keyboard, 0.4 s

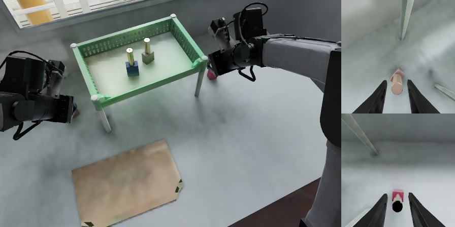R 157 563 516, -29 79 54, 89 1 46, 45. L -271 570 349, 8 84 53, 99 -1 -14, 44. Camera 629, 3 86 51, 100 -3 0

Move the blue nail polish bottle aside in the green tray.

R> d9 r56 s22 q1 j1 L> d4 r57 s21 e2
